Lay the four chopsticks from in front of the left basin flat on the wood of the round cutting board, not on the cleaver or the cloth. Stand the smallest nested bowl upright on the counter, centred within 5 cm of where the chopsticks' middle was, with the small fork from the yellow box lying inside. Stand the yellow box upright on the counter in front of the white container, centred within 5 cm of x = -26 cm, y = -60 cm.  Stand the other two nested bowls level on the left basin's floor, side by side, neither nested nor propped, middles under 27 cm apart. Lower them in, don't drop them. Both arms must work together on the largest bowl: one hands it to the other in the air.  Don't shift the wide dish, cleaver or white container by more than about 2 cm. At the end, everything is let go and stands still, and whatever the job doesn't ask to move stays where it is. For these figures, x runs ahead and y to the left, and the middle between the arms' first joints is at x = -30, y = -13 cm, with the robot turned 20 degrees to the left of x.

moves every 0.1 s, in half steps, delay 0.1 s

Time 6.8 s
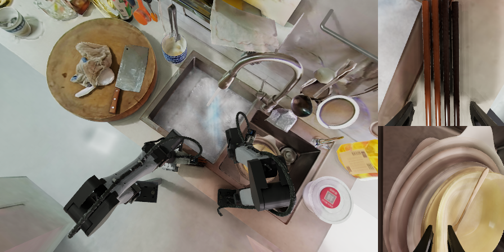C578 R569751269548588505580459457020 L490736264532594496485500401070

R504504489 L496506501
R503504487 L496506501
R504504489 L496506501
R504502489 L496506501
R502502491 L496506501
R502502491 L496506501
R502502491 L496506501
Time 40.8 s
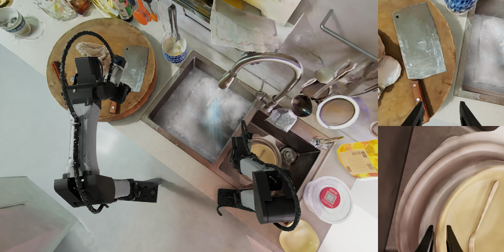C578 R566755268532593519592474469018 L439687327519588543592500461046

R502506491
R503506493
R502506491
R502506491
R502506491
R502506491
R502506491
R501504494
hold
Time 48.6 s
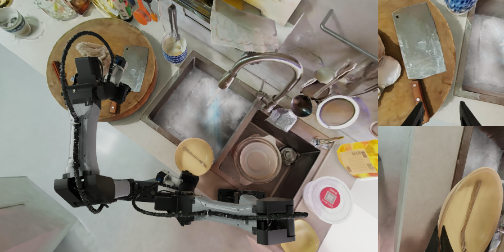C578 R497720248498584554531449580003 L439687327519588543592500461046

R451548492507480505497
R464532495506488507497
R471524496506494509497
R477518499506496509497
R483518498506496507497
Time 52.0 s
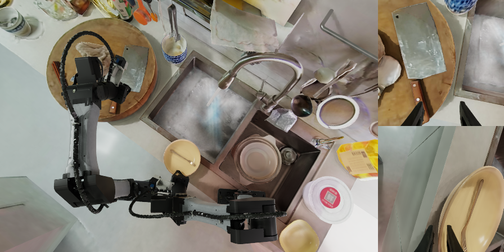C578 R489731247490582557522446581019 L439687327519588543592500461046

R496470480
R499434467496504501500
R502400461495512505500
R544400486490538510500
R589418515486560511500
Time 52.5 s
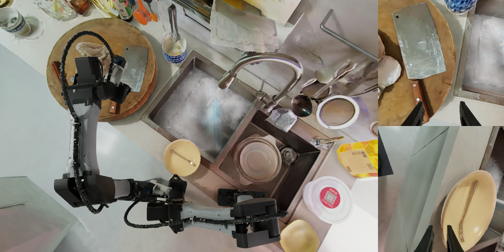C578 R486723242488582556523447582019 L439687327519588543592500461046

R631450539481576508500
R646466548479582507500
R647480546477584509500
R644486541478582511500
R639496537481582514500
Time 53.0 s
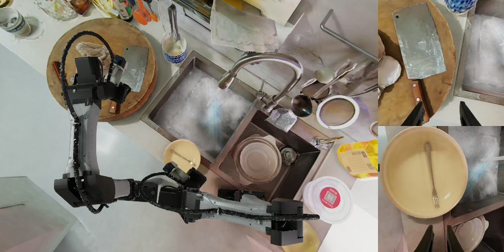C578 R506713251504587549562459567019 L439687327519588543592500461046

R634502534481580516500
R630512533486578519500
R624518533488576521500
R617530530491572524500
R610536534495570526500
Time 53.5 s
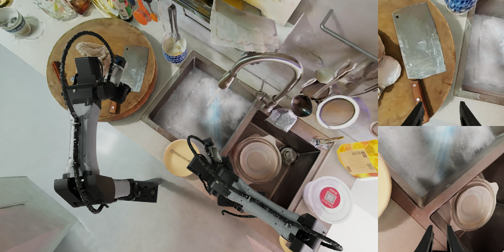C578 R533715261519592535593472524019 L439687327519588543592500461046

R600542538498566529500
R593542543502562530500
R584558547506556529500
R577572551510550528500
R549588545511532522500
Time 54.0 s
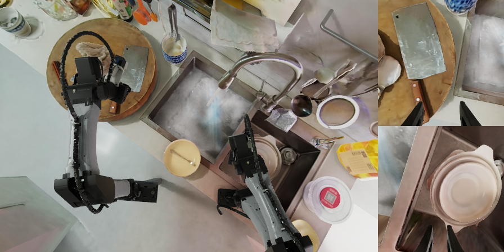C578 R557726266521595521595485472019 L439687327519588543592500461046

R526592544514518517500
R503570542519504510500
R499550543520500508500
R499526543522500506500
R499518535517500504500
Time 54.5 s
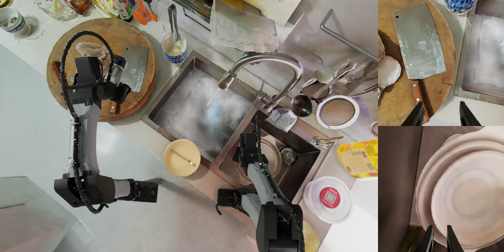C578 R562744268517597517592491461019 L439687327519588543592500461046

R500512527513500503500
R500510520509502504500
R499508515507502505500
R500506510507502505500
R500506508505500503500
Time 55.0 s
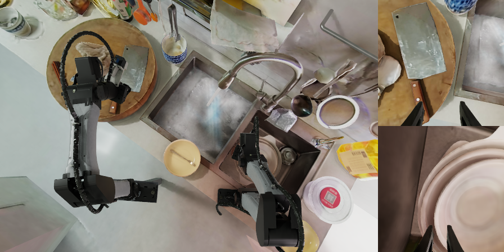C578 R563747271517596522592493461019 L439687327519588543592500461046

R499504506
R499502506
R499500506
R499498504
hold
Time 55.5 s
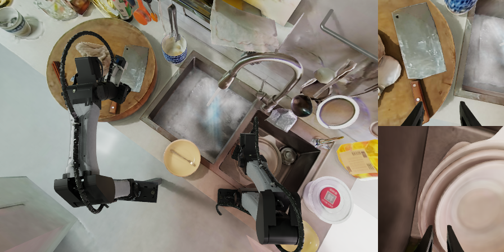C578 R563748271517596523592493461019 L439687327519588543592500461046

hold
hold
hold
hold
hold
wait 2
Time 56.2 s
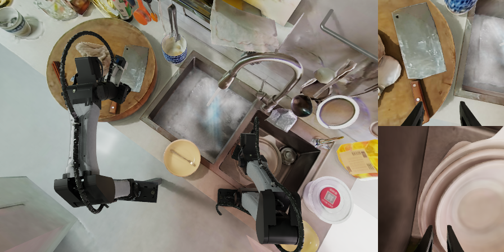C578 R562748271516596523592494461019 L439687327519588543592500461046

hold
hold
hold
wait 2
R501508504
R499514506
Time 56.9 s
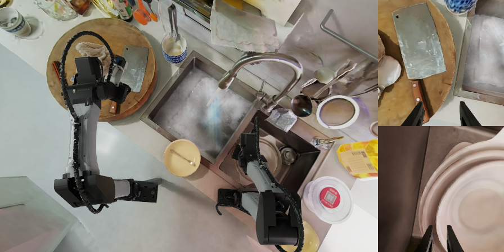C578 R562748272515596523592495461019 L439687327519588543592500461046

R499520506
R500522502
R500522502
R500522502
R500524500
